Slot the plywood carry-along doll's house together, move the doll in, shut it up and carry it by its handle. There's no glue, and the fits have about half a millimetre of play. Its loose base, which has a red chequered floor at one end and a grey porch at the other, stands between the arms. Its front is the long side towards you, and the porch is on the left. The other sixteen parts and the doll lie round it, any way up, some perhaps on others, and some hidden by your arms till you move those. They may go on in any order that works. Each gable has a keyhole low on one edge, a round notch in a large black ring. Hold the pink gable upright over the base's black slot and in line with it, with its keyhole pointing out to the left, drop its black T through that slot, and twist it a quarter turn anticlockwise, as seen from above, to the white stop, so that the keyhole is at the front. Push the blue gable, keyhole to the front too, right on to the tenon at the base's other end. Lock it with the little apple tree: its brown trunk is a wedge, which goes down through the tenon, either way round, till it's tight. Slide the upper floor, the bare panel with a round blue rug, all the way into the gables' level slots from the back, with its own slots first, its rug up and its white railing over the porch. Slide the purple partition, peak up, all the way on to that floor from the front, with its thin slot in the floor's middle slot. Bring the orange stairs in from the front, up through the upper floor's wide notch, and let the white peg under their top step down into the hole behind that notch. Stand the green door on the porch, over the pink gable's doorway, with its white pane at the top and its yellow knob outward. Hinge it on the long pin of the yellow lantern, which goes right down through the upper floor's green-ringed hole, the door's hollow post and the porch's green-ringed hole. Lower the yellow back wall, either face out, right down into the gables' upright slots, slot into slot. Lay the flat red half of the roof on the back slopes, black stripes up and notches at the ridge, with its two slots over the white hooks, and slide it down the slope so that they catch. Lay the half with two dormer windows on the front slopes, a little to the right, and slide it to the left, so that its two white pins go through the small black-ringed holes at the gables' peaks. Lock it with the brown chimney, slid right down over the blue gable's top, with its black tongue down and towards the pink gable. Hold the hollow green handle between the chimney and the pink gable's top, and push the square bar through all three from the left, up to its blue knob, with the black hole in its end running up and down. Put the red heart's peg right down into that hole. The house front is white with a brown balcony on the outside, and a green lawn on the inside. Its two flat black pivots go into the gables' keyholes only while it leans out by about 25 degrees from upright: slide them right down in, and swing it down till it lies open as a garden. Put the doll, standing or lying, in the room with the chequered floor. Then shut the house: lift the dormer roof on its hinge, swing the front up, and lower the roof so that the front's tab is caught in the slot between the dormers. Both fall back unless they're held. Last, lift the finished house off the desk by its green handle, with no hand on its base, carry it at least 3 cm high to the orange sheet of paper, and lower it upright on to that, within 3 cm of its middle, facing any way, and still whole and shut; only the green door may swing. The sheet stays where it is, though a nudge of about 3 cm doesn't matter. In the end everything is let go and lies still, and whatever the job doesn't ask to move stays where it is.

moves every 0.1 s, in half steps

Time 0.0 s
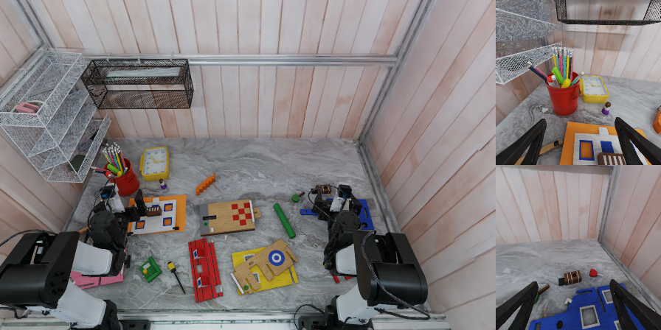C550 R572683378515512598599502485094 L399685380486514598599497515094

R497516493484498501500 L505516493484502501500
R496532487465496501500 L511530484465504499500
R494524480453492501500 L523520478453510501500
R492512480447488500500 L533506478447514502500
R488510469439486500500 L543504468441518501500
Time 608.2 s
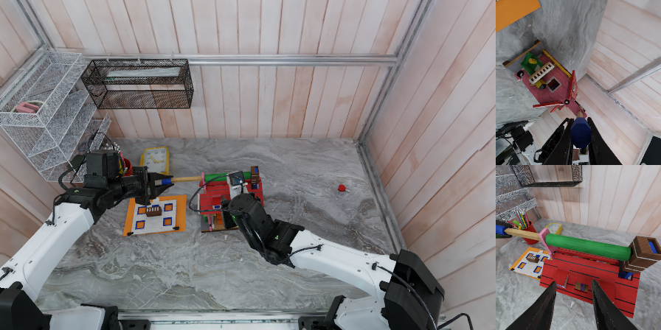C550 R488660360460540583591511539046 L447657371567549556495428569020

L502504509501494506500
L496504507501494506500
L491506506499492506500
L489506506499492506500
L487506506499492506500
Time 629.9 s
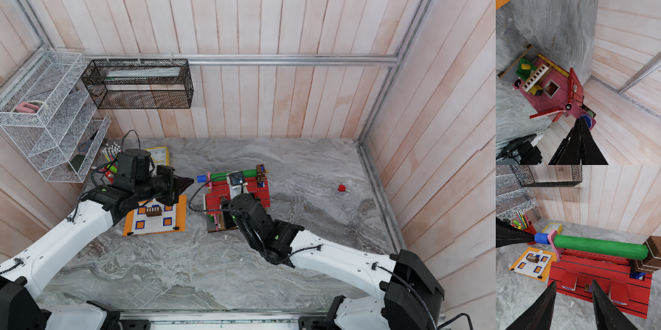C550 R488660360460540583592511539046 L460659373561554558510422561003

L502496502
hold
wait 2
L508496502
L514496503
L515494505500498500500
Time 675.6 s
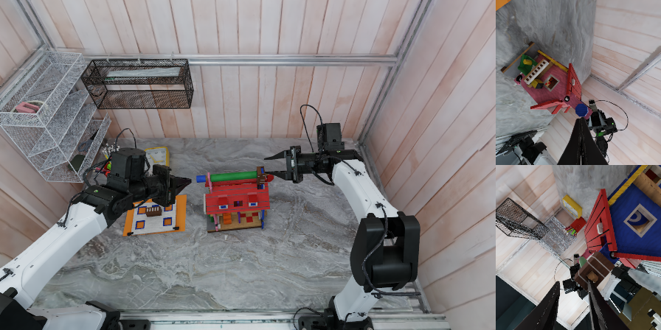C550 R514651379409535523507567426037 L459655370561554558511422561003

R501510496494500499500
R501510496494500499500
R501510496494500499500
R501510496494500499500
R501510496494500499500
R501510496494500499500
R501510496494500499500
R501510496494500499500
R501510496494500499500
R501510496494500499500
R501510496494500499500
R501510496494500499500
R520506483492498498500
R538504473490496498500
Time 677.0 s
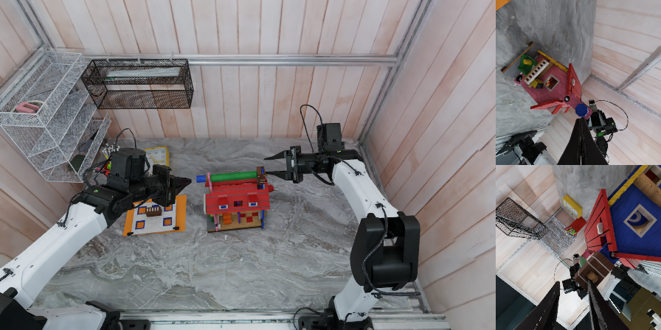C550 R514651379409535522508567426036 L459655370561554558511422561003

R554496474495494493500
R560486477502494490500
R545462501527486489500
R529448516548478485500
R513458525556472483508
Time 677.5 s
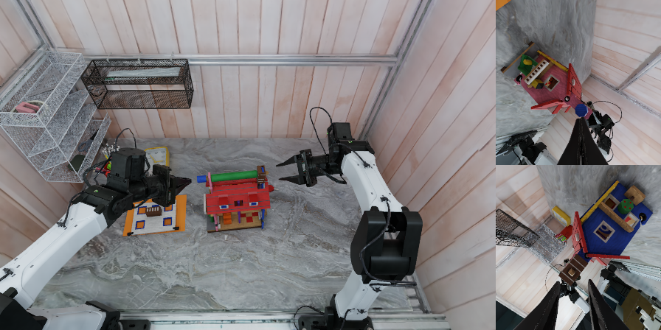C550 R523656377415549519520564426038 L459655370561554558511422561003

R509472528557470481508
R504480529557466481500
R504480531557466481500
R500478533556464483500
R496480530556462483500
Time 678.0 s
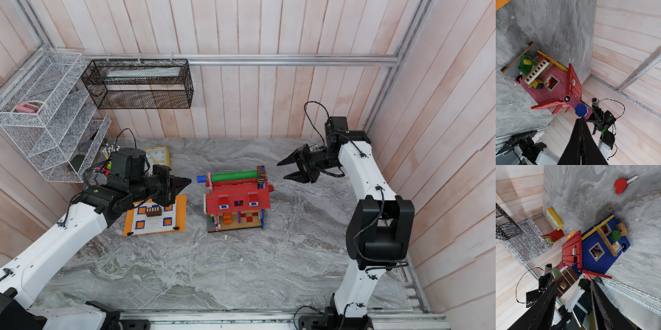C550 R526660381421559517542572446044 L459655370561554558511422561003

R494480531556460483500
R494482531554460482500
R496484532552460484500
R495486534552460484500
R493488533550458485500
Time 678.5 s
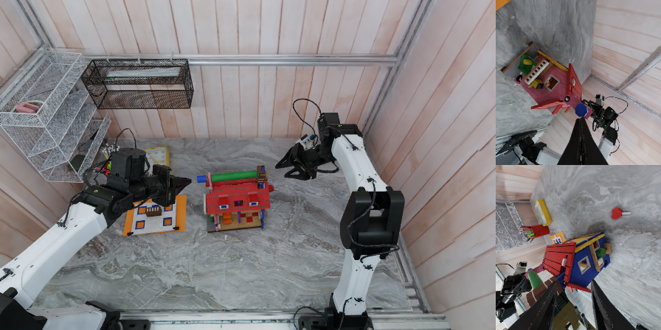C550 R527665385428569513564572474044 L459655370561554558511422561003

R491488533550456485500
R491488533550456485500
R491488533547456487500
R491488533545454487500
R491490537545454487500
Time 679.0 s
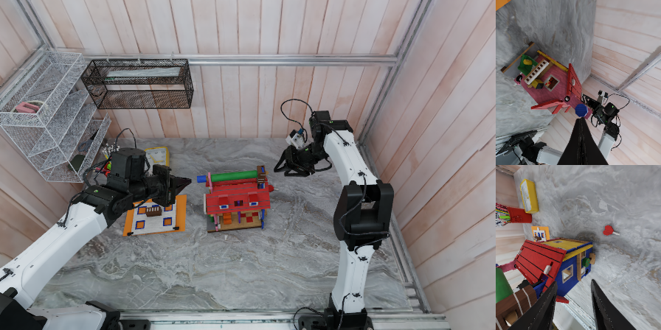C550 R527672389437577509578562506044 L459655370561554558511422561003

R489492535543452488500
R489492533543452488500
R489492533541452490500
R489494533541452490500
R489494535539450489500
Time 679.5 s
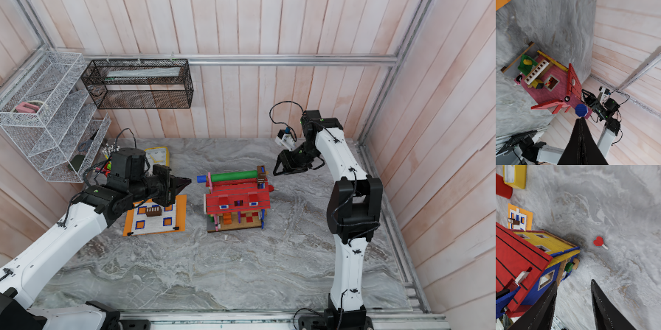C550 R527678393448585506579545541044 L459655370561554558511422561003

R487496534537450489500
R487496534536450491500
R488498530534450491500
R488500530533448490500
R487500534532448492500
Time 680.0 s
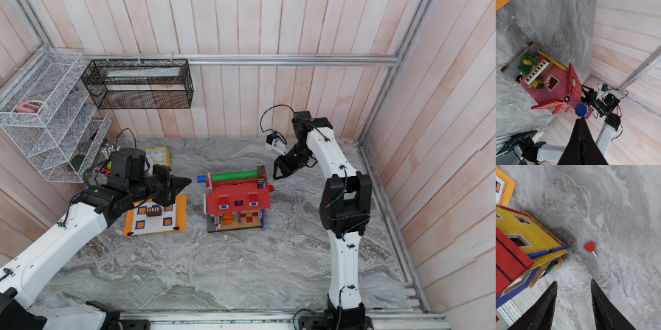C550 R527685397460592504568527568044 L459655370561554558511422561003

R485504534530448492500
R486506532530448492500
R486508532528448491500
R485508536528446493500
R482510539527448495500
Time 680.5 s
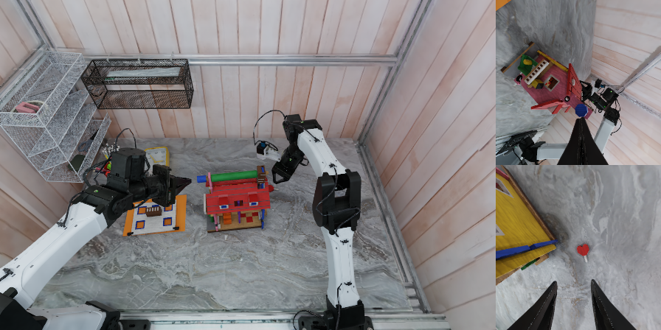C550 R527692399472596501546512588044 L459655370561554558511422561003

R482514539525450495500
R481502533522462500500
R479498535522470504500
R477494534521476508500
R477498532518480510500
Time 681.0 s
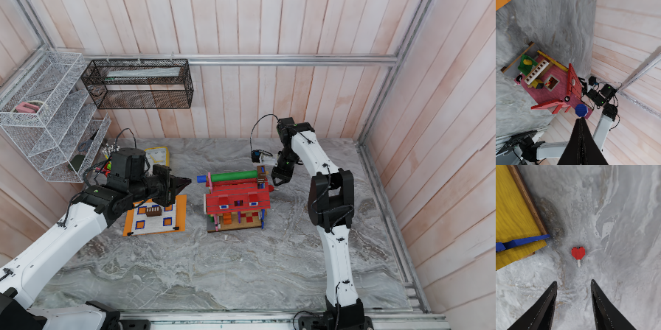C550 R527697401479598502528504596044 L459655370561554558511422561003

R478500528514484511500
R478504520508488512500
R478504518506492513500
R477502514505494515500
R475500513505496515500
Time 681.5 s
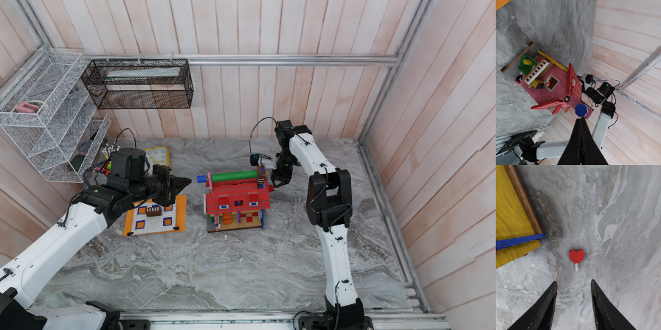C550 R527701402481598502522502598044 L459655370561554558511422561003

R475500511505496515500
R475492515507498516500
R476488516507498516500
R478482518507498516500
R478480520507498516500
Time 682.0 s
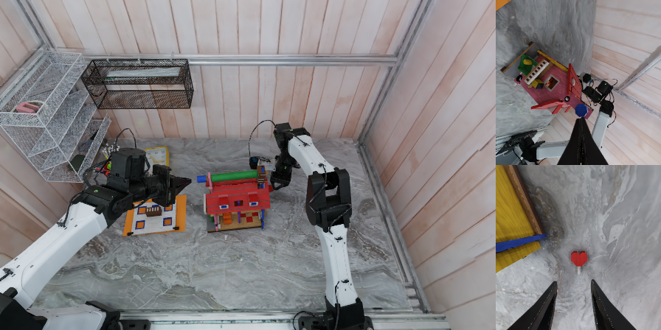C550 R526703401482598501521503598044 L459655370561554558511422561003

R478480518507498516500
R478480518507498518500
R478478518507500516500
R481482515505500515500
R486488509504500511500
R493496503500500508500
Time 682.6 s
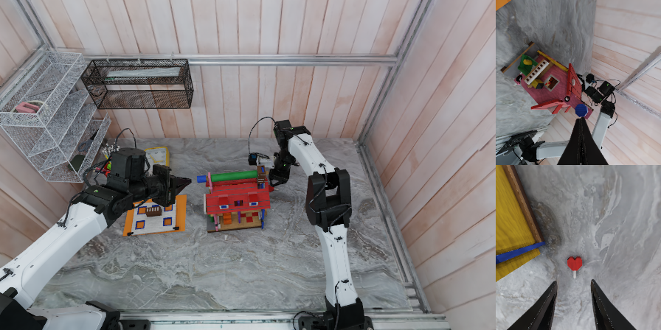C550 R524701404476597504520501598044 L459655370561554558511422561003

hold
hold
hold
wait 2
R499516506502500498500
R495532513506500499500
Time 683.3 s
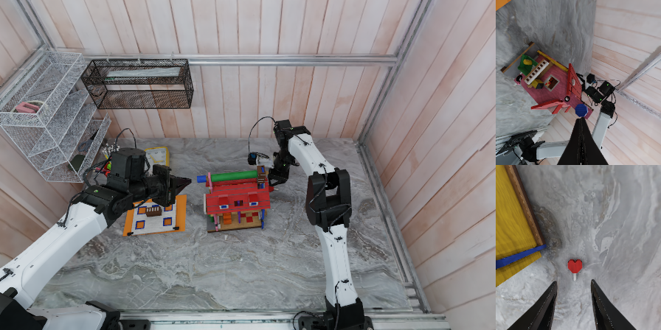C550 R523701404474597504519501598044 L459655370561554558511422561003

R496548511
R499554506
R499548506
R501536506500502498500
R500530502
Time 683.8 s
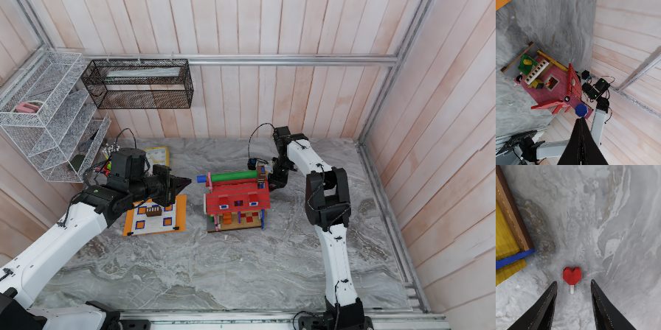C550 R522709405474596505519500598044 L459655370561554558511422561003

R500528498
R501528494496502497500
R501522494
R501522494
R500524492495502497500
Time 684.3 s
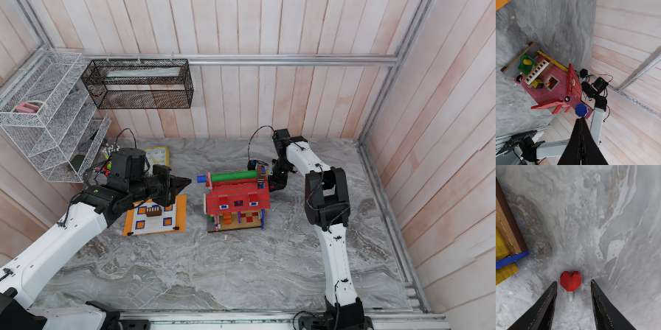C550 R522712405474596505519500598044 L459655370561554558511422561003

R500526490495502497500
R500522490495502497500
R500516490
R500512492
R500512492
R500512492
R500512492
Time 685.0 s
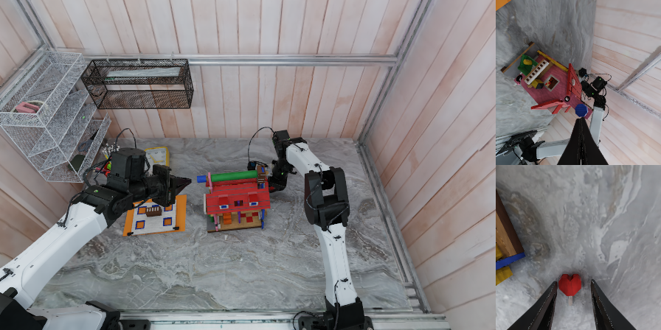C550 R522713405474596505520500598044 L459655370561554558511422561003

R502512492
R501508494
R502506498
R502502500
hold
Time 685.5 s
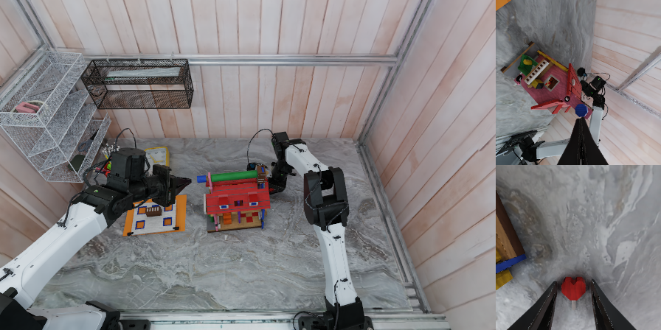C550 R522715404474597504520502598044 L459655370561554558511422561003

hold
hold
R502500500500500498472
R502500500500500498472
R502500500500500500485
R502500500500500500490
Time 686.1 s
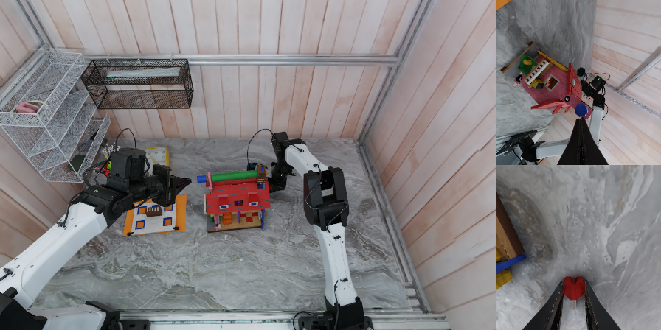C550 R522715404475597504520502598027 L459655370561554558511422561003

R502500500500500500490
R502500500500500500490
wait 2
R504480489494500499490
R507462475488498498490
R526430472484498497490
R543402476482496498490
R565418492486498497490
R586450499489500496490
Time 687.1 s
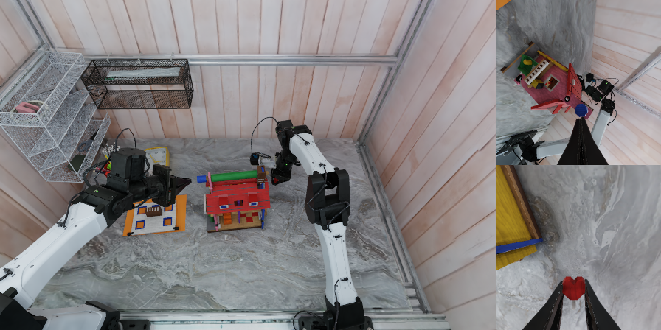C550 R527702405477597501520504598027 L459655370561554558511422561003

R598488499487500493490
R573502494487498495490
R555514511504498489490
R544518523518500483490
R533514529524500484490
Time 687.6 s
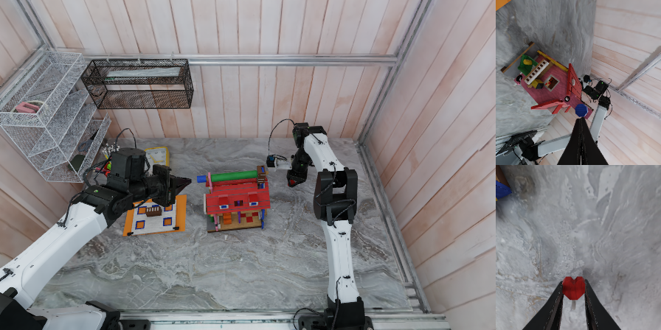C550 R542710405485599496524508597027 L459655370561554558511422561003

R511484518527490497490
R492452511529484510490
R483438503526482515490
R478438500518482522490
R474448497511482527490
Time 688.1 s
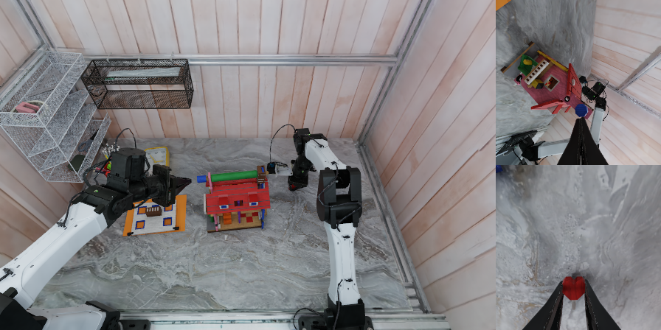C550 R542711403484599501516502599027 L459655370561554558511422561003

R475456493505484525490
R481462494504490519490
R489468494505494515490
R495474495504498511490
R497478495504498509490
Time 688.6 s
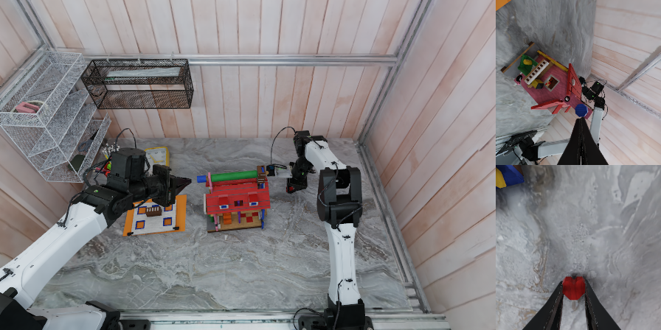C550 R540713402478598498511504599027 L459655370561554558511422561003

R498476502507500507490
R495472503507500507490
R495468505507500507490
R496462507509500508490
R496462507509500508490
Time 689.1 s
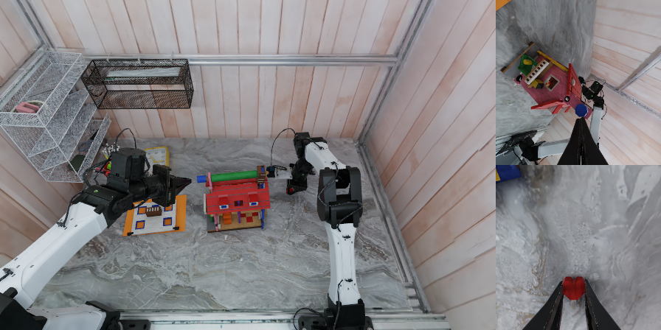C550 R540714401478598498511505599027 L459655370561554558511422561003

R497462505507500507490
R495462503506500509490
R495464503507498507490
R495468503505498507490
R496480499
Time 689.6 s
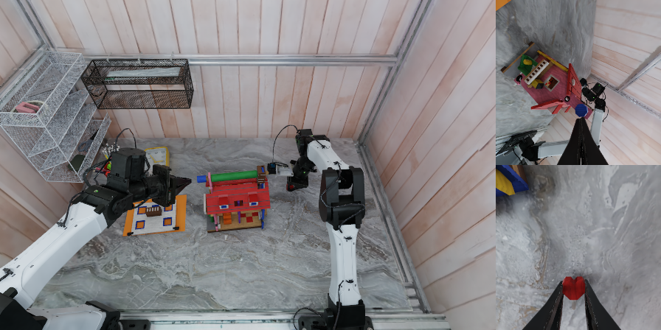C550 R540710402475597502511501599027 L459655370561554558511422561003

R496494497
hold
hold
hold
R501502504
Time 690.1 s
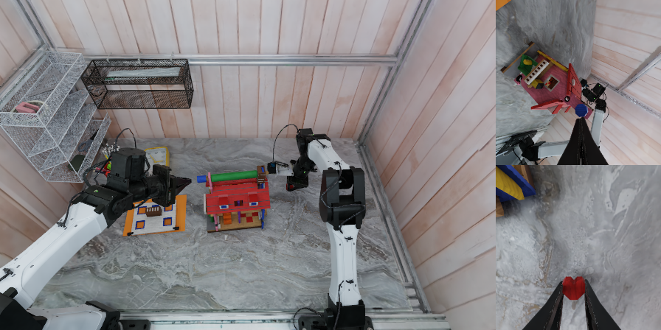C550 R540709402474597501511502599027 L459655370561554558511422561003

R502504502
R502506500
R502508500
R502508500
R500508500
R500516502500500498490
R499522504503500496490
R501528504
R500534502
